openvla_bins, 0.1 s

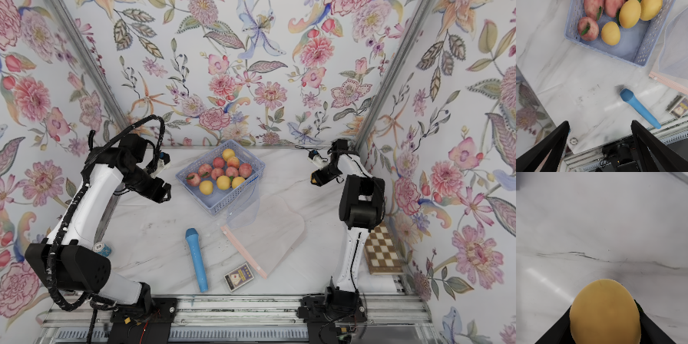R 266 33 1047, -26 32 91, 81 -43 39, 53. L -336 70 781, 9 42 90, 91 33 -24, 84. Camera 880, 0 -64 -77

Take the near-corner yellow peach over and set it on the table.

128 128 128 128 128 128 115 128 128 128 127 128 127 229
